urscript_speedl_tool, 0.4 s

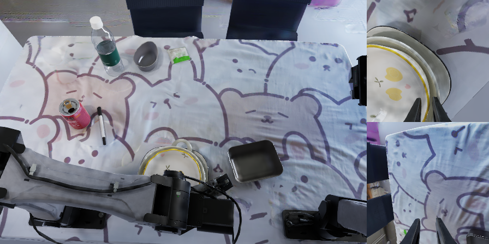R 392 507 354, 13 89 45, 1 45 -89, 23. L -9 634 117, 9 96 27, 45 20 -87, 17. Camera 720, -2 89 46, 100 2 0

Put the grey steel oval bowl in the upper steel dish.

speedl(in_tool([0.000, 0.000, 0.000, 0.00, 0.00, 0.00]), a=5) # right
rq_move(190) # right
speedl(in_tool([0.049, -0.167, -0.022, 0.08, 0.08, -0.11]), a=5) # left
rq_move(118) # left
